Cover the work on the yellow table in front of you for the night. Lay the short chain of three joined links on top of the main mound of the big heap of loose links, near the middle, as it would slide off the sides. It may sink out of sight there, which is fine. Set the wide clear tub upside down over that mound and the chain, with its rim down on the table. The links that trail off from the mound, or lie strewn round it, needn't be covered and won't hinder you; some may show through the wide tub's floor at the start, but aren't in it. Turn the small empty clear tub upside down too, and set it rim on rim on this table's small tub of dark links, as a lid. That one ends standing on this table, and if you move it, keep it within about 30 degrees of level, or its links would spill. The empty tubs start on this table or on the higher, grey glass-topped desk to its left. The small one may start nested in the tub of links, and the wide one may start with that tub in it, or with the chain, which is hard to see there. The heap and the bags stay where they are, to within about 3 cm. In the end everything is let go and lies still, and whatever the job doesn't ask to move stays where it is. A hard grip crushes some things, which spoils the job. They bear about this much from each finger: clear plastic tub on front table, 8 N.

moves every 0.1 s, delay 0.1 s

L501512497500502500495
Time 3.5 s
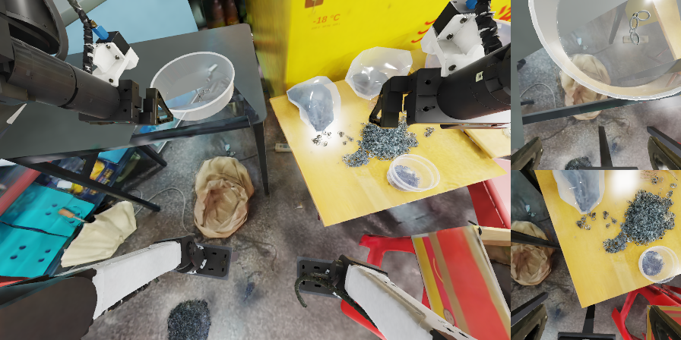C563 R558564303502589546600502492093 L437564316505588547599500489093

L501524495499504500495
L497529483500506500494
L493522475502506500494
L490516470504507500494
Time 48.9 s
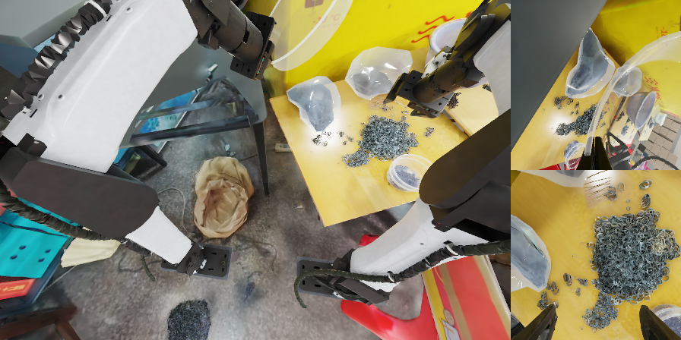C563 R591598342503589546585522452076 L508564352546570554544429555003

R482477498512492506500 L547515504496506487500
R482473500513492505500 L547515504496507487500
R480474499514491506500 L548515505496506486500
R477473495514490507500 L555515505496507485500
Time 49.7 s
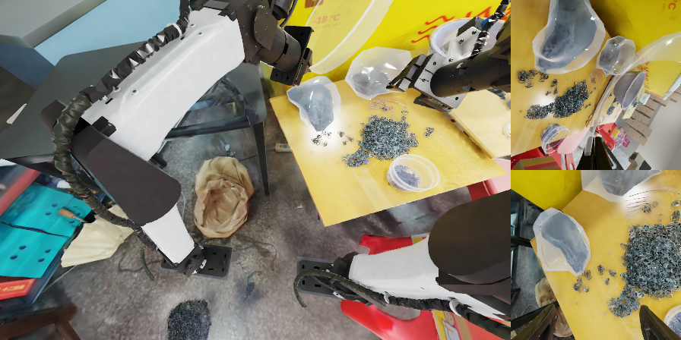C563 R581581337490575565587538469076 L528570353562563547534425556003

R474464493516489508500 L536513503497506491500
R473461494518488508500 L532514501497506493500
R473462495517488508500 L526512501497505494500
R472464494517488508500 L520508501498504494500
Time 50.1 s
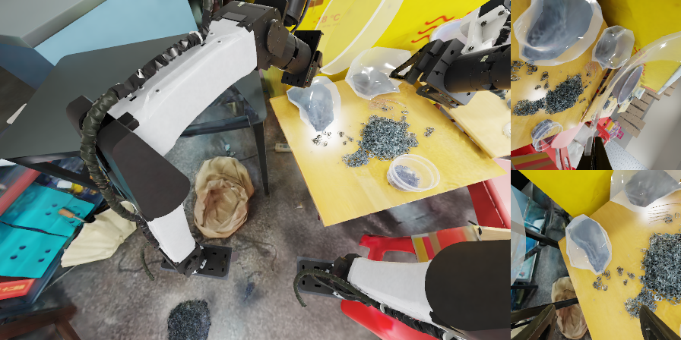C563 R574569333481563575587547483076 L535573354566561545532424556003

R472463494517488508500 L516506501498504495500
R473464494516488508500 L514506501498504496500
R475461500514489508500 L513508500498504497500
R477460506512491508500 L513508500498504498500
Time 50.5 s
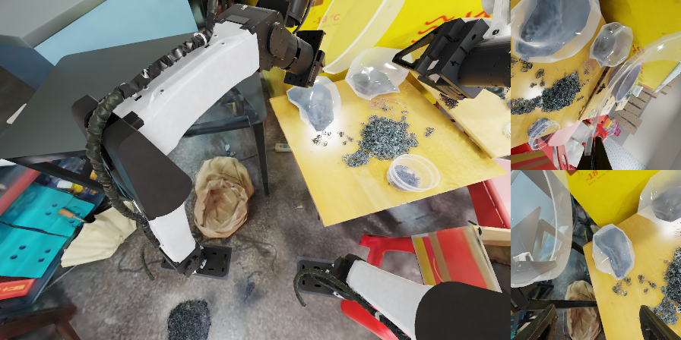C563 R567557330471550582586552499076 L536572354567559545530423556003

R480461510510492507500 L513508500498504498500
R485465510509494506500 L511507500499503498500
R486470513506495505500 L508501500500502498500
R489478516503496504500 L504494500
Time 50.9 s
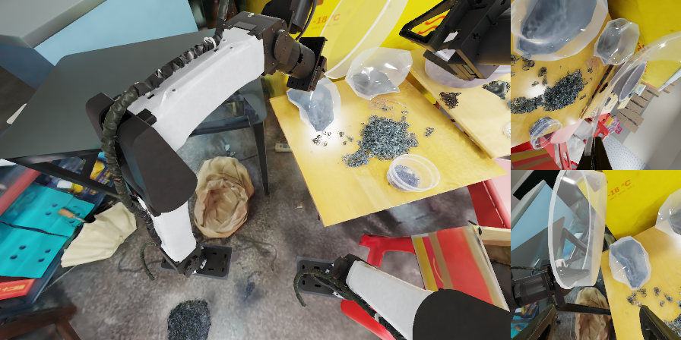C563 R563546331466541585584554507076 L538576354569560541531424558003

R491481517501497504500 L502493500
R494490517499497504500 L500495500
R496498515497498505500 L499496500
R497501514496499504500 L499496500
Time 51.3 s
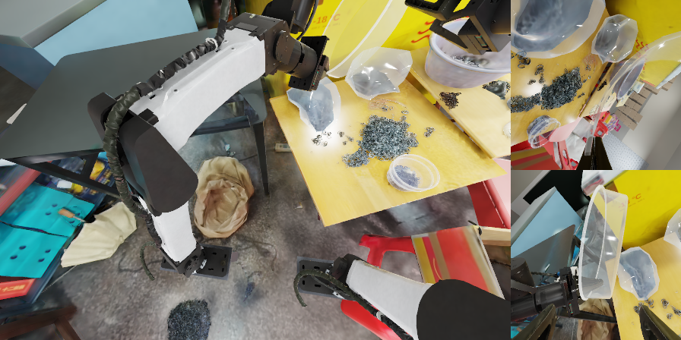C563 R561539334464538585584554511076 L539575354570559541530424557003

R497501513496499504500 L499497500
R498499513497499503500 L499497500
R499500513497499503500 L499497500
R499502513497500503500 L499497500
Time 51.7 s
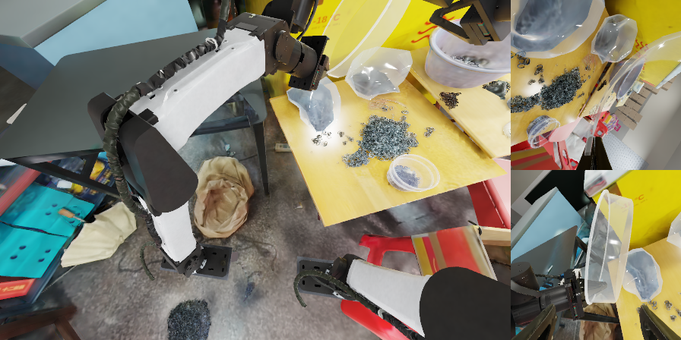C563 R560536335464538585583554511076 L539575354570558541530424557003

R499505512497500503500 L499497500
R499507511496500503500
R500507510497499503500
R501506510497499503500
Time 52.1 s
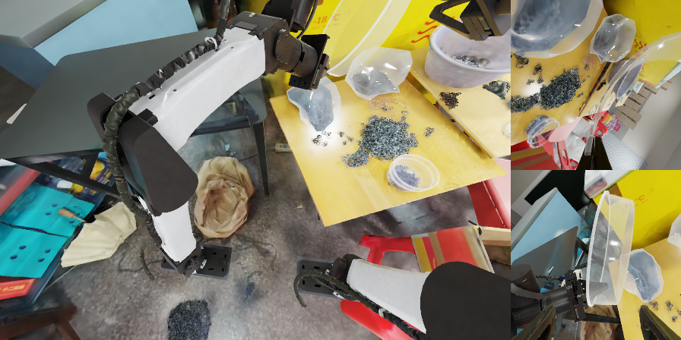C563 R559536335464538585583554511076 L539574354570558542530423557003

R501507510497499503500
R501507510497499503500
R500507508498499502500
R499504504
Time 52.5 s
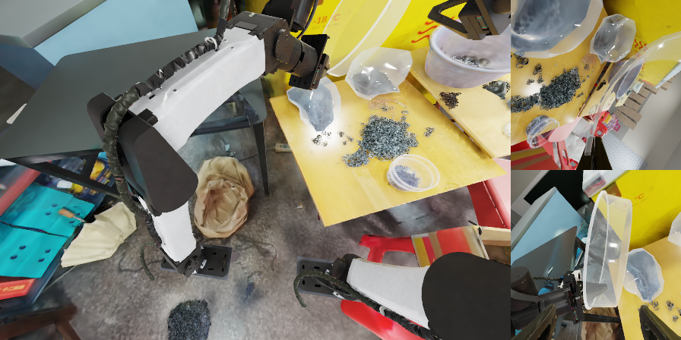C563 R560538338463540584582556509076 L539574354570558542530423557003

R498499501
R499498500
hold
hold
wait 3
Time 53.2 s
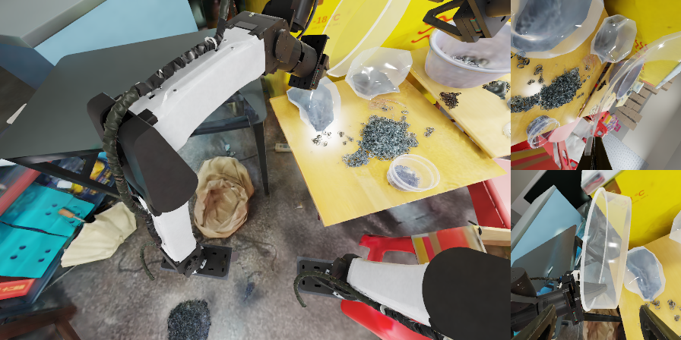C563 R560538338463539584582557510076 L539575354570558542530424557003

R498503503501499502500
R497507506501499503500
R495513511500499504500
R494515512500499505500
R495511511501499504500
R496508511
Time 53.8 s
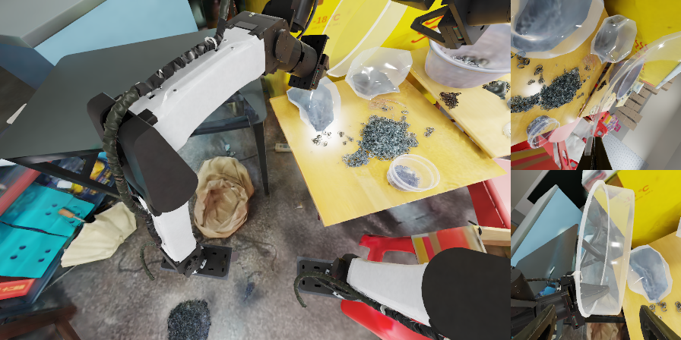C563 R558542341460539583579561510076 L539575354570558542530424557003

R497504510
R497504510
R499506508
R500510509
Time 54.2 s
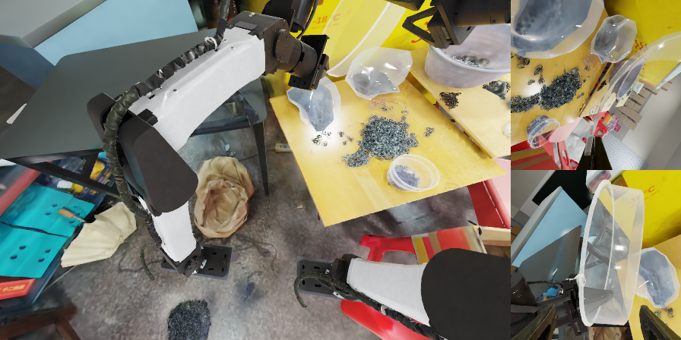C563 R556541343458536583578561513076 L539575354570558542530424557003

R501512510
R502512509
R503511509498503500500
R504511507498503500500
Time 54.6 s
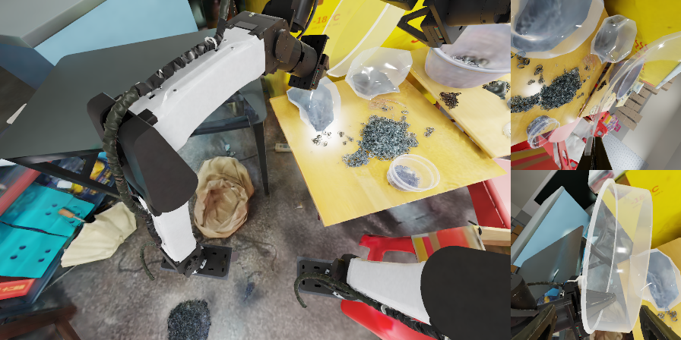C563 R555542345458536583578561514076 L539575354570558542530424557003

R504510506498503500494
R504510505498502500494
R504510504499502500488
R503509504499501500488
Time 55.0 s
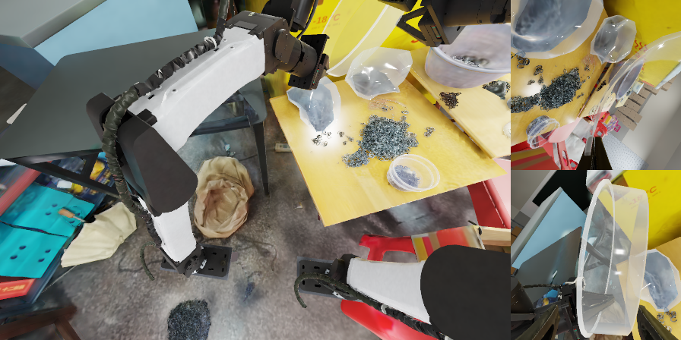C563 R555543345459536584578561512064 L539574354569558542530423557003

R502508503499501500488
R501505502499500500488 L501501499
R500503501500500500488 L501501499
R499502501500499500488 L501501499
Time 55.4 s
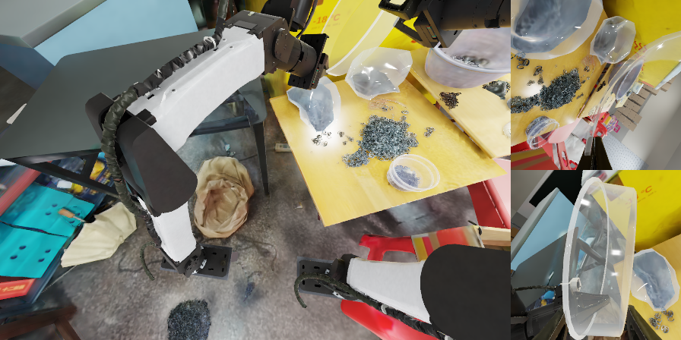C563 R556544346460537584579561511050 L538574354569558542530423557003

R499502500500499500488 L502501499
R499501500499500500488 L502501499
R500502500499500500488 L502501499
R500502500499500500494 L502501499
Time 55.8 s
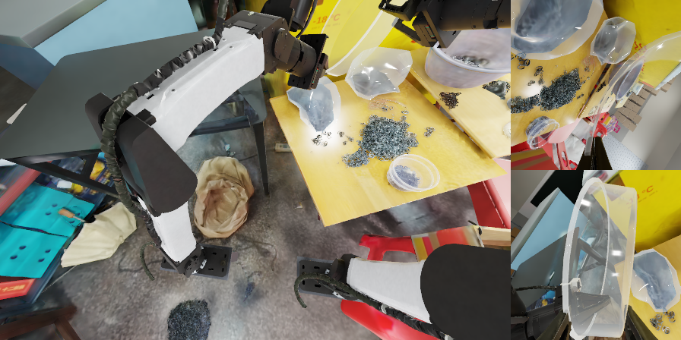C563 R556544346460536584578561511048 L538574354569559542530423557003

R500502500499500500494 L502501499
R500502500499500500494 L502501499
R500502500499500500504 L502501499
L502501499
L502501499
L502501499
L502501499
L502501499
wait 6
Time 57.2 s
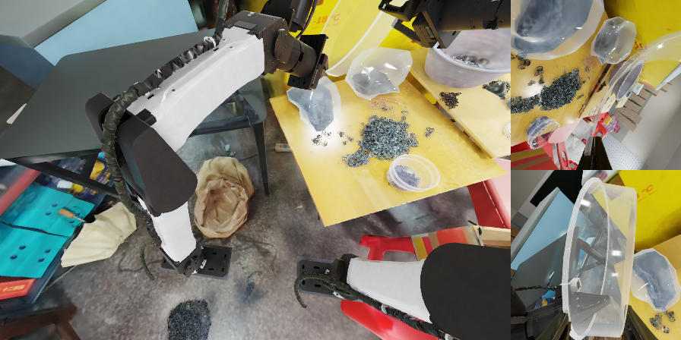C563 R556544346460537584578561511049 L538575354569559542530424557003

hold
L501499500500501500524
L501499500500501500524
L500500501500500500514
R501492499503500499500 L494503504
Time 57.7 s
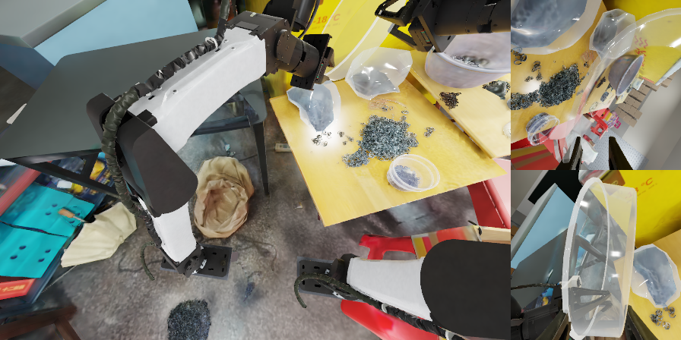C563 R556546346459539582578562509049 L540574353571557540531423556025

R501492499503500499500 L494502505499497502500
R501492499503500499500 L494503505499497502500
R501492499503500499500 L488498501499497502500
R501492499503500499500 L483493497
R501492499503500499500 L475485490
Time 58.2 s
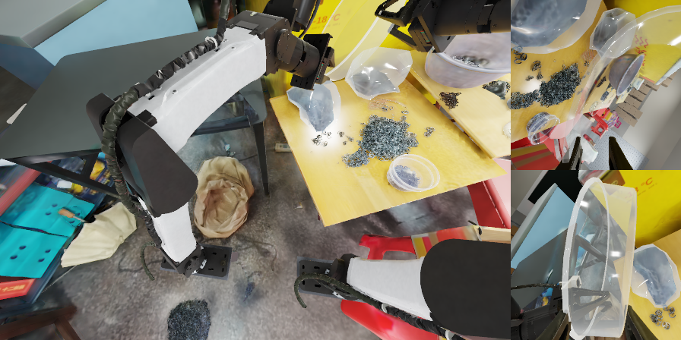C563 R556546346459539582578562510049 L540574352571557540531423556025

R501492499503501499500 L465478484
R501493499503501499500 L469482486
R504500498501501494500 L471485486
R507509497500501489500 L475490486
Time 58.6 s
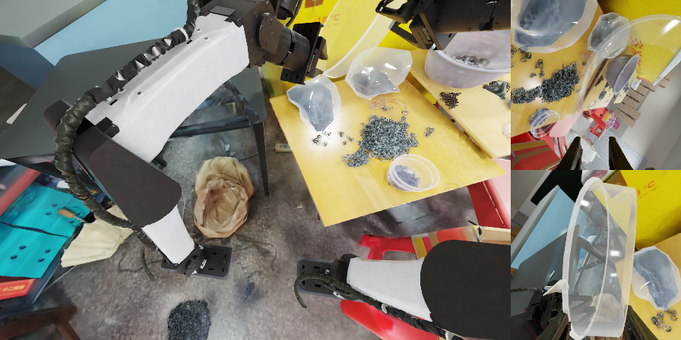C563 R555544346459537583578561512049 L533564349571555543529421554025

R512521497497501482500 L477499487497500503500
R514527496496500477500 L479506488495500504500
R517533495495500474500 L485513492494500504500
R518537495494500473500 L490518494494500504500
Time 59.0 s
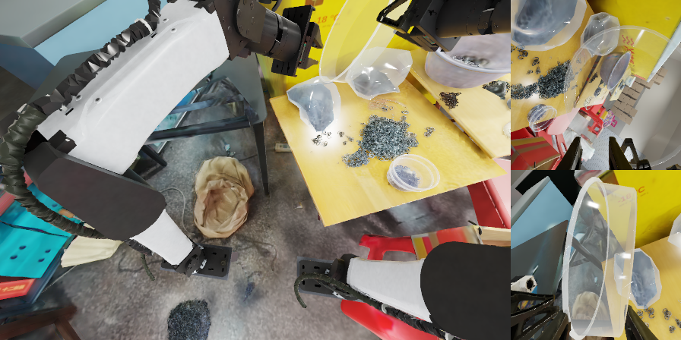C563 R559549346467545583589545511049 L528559347573553544528419552025

R519540494493501472500 L492519495494499504500
R519539493493501472500 L492518496495499504500
R518536493494500471500 L492514496495499504500
R517532493494500471500 L493513496496499504500
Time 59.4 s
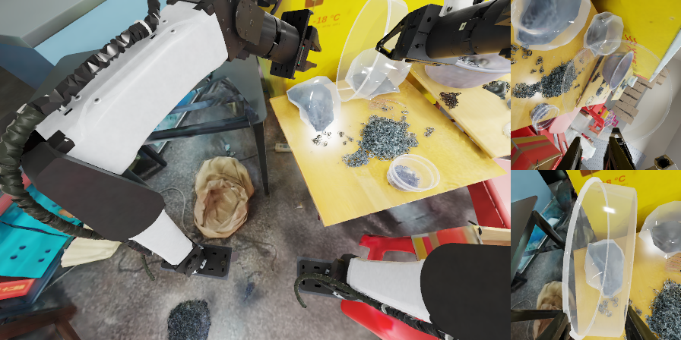C563 R565560344481558579597521509049 L528561346572555542529421554025

R517530494495500470500 L493511497496499503500
R519529495496500470500 L495509498497499502500
R520528495497500469500 L496505499
R521526496497500469500 L498502500
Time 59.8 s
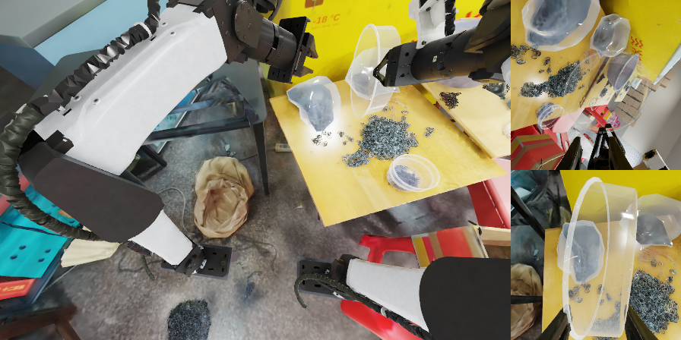C563 R569571341497566575599494510049 L526563345571558541531423556025

R521525497498500469500
R522523498498500469500
R523524498498500469500
R523522499498500469500
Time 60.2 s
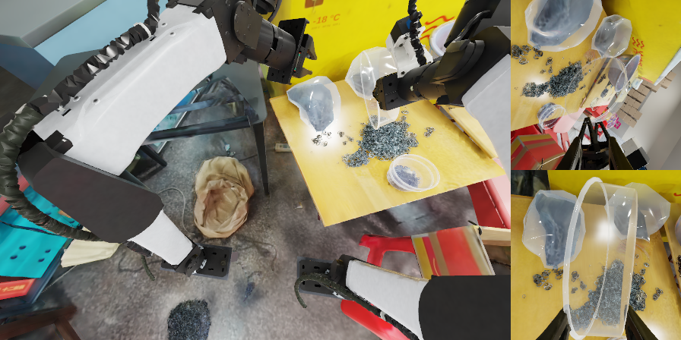C563 R574581339514569571594468514049 L526563345570558541531423557025

R523522498499501469500
R523521498499501469500
R523520498499501469500
R524518499500501469500
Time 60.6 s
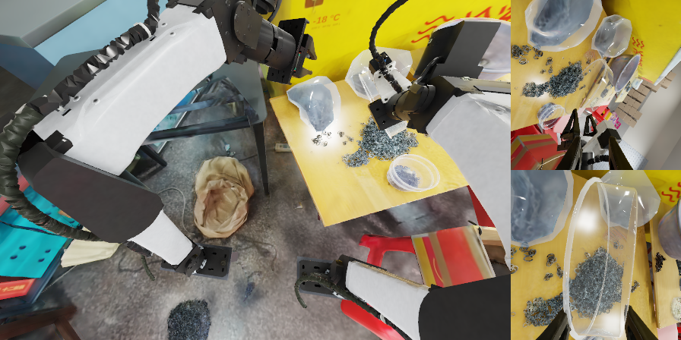C563 R578592337531568567581445519049 L526563345570558541531423557025

R523518499500501469500
R523518499500501468500
R523518500500501468500
R523520501500502468500
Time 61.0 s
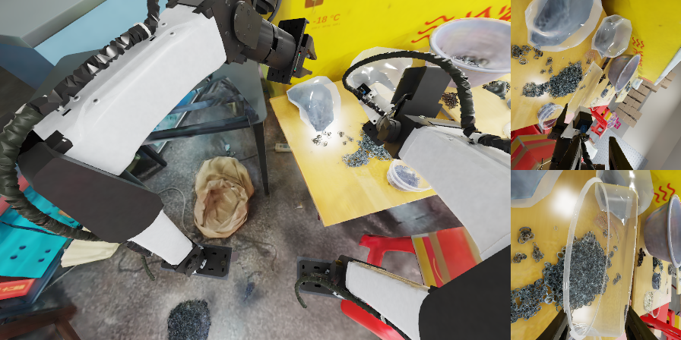C563 R583601335547559565562425524049 L526563345570558541531423557025

R522522501500502471500
R520520500500502474500
R517513501501502478500
R513502502503503483500
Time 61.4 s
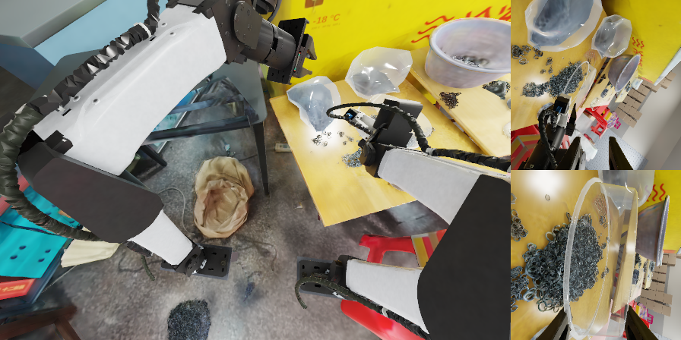C563 R588611333559550563541414529049 L526563345570558541531423557025

R511500502504503487500
R508503500503503490500
R506508499502502492500
R505512497500502493500
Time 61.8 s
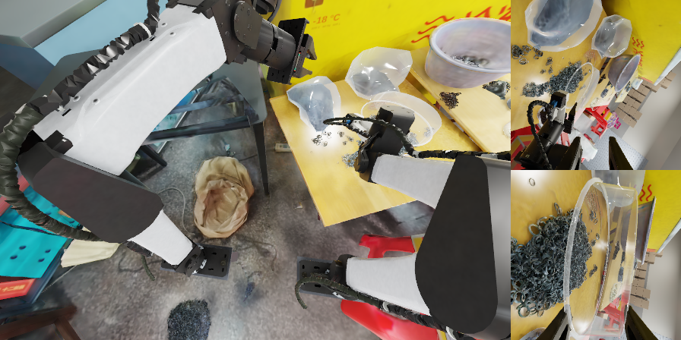C563 R590611334564542564531409528049 L526563345570558541531423557025

R505512497500503494500
R504509497501503495500
R504509497501503497500
R502510497502503498500
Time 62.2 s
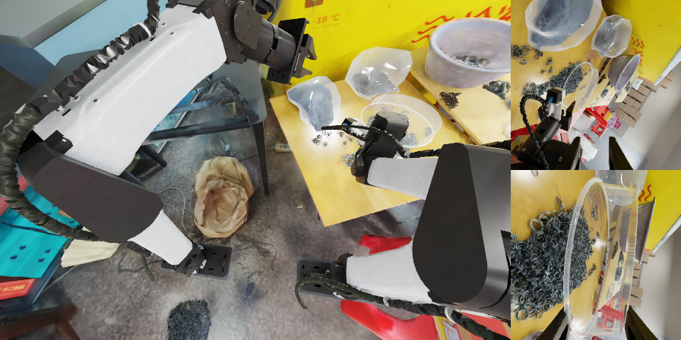C563 R591614335566539564527408528049 L526563345570558541531423557025

R502509497501503499500
R501509496
R501507496
R501507496
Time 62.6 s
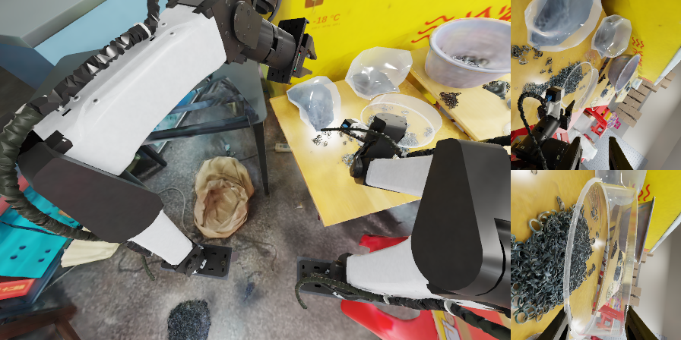C563 R591614335566538564526408528049 L526563345570558541530423556025

R501507496
R501508495
R500507496
R500505497
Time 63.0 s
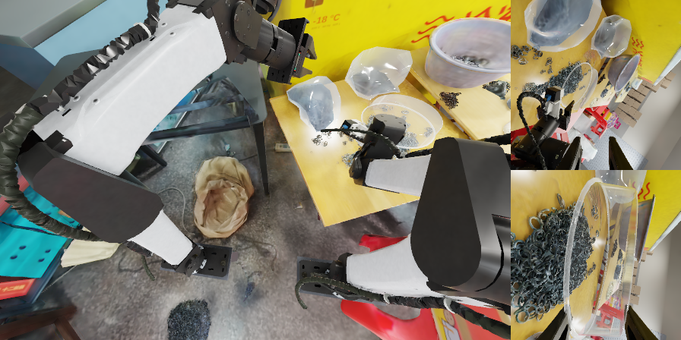C563 R591616334567538563526408528049 L526563345570558541530423556025

hold
hold
hold
hold
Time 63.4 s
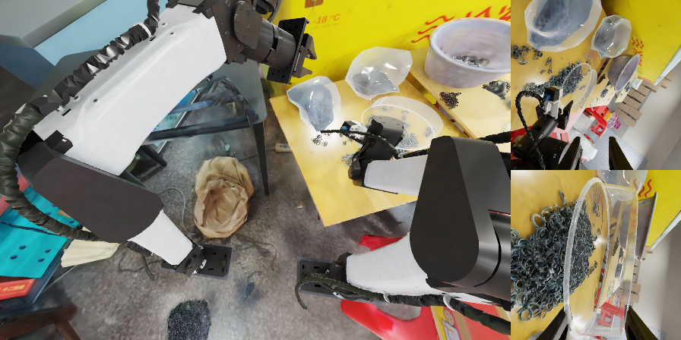C563 R591616334568538563527407527049 L526563345570558541530423556025

hold
hold
R498506501
R498511502
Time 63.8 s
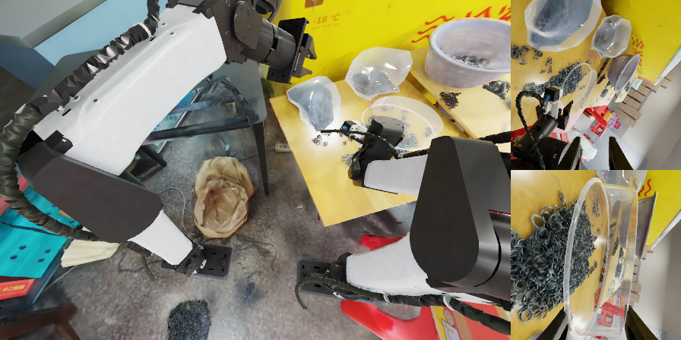C563 R591616334568538563527407526049 L526563345570558541530423557025

R497516503
R497517503
R498513503
R499505503
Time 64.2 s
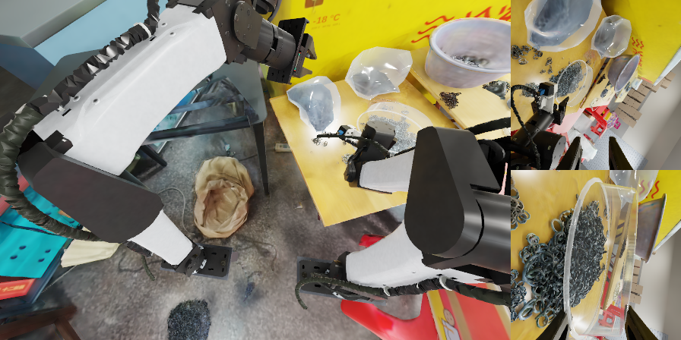C563 R590624334567540562527408529049 L526563345570558541530423557025

R501501502
R501501502
R501504502
R500506501
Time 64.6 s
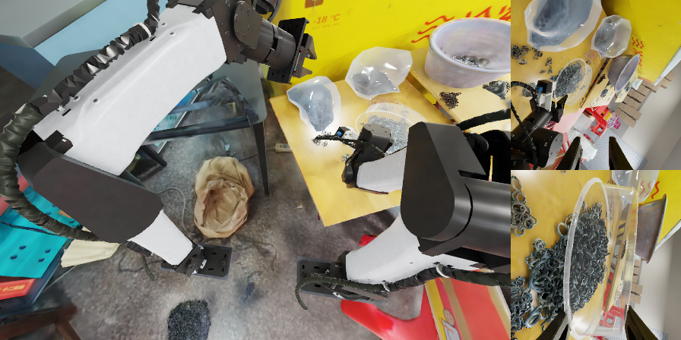C563 R590624335568539563527408528049 L526563345570558541530423557025

R500505500
R501504501
R501504500
R501504500
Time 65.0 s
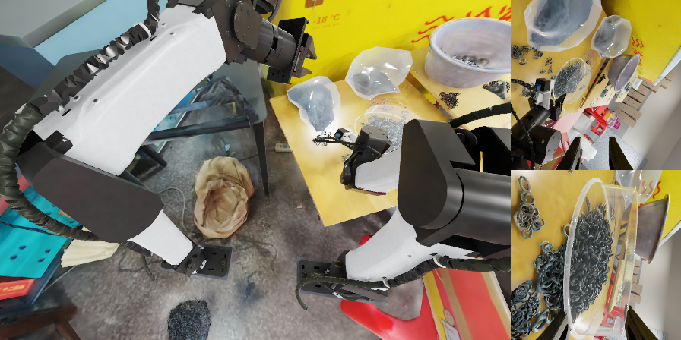C563 R590626335568538563527407527049 L526563345570558541530423557025

R500503500
R500502499
R500502499
R500502499
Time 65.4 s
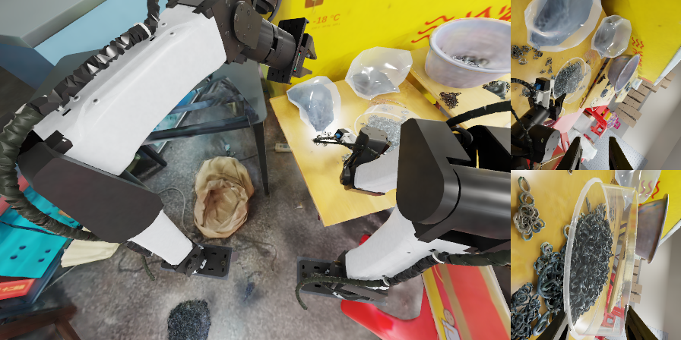C563 R590626335568537563527407526049 L526563345570558541530423557025

R500502499
R500502499
R500502499
R500502499
R500502500
R500502499
R500502499
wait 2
R500502500499499500526
R500502499499499500526
R500503499498499500516
hold
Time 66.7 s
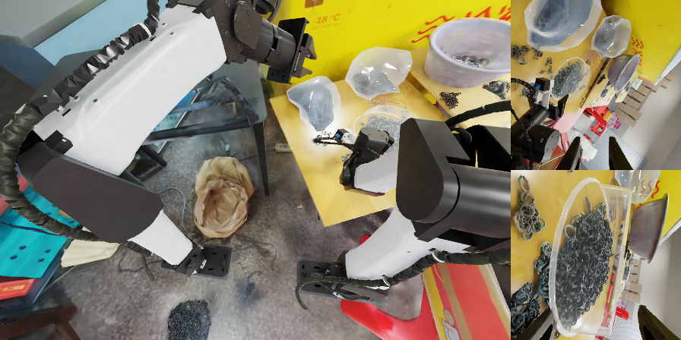C563 R590627335568537563527407526074 L526563345570558541530423557025

hold
hold
hold
hold
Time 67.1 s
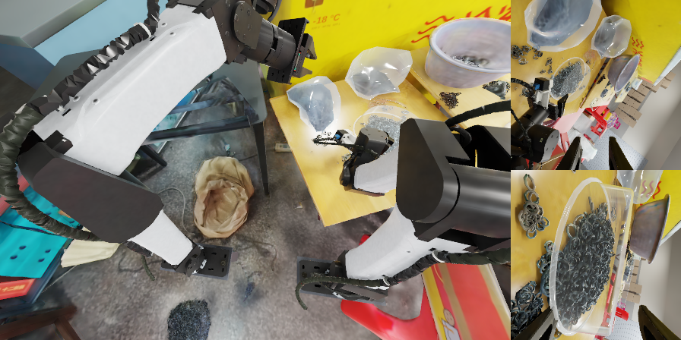C563 R590627335568538563526407527074 L526563345570558541530423557025

hold
hold
R500498501
R500498501
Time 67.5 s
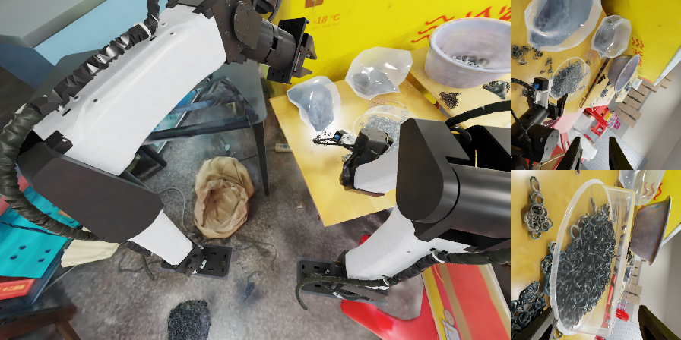C563 R589627335567539563526408528074 L526563345570558541530423557025

R500498501
R500498501
R501498501
R501498501
R501498501
R500498501
R500498501
R500498501499500502500
R500499501497500503500
R499499500495500506500
R499497500494500508500
R499498499493501510500
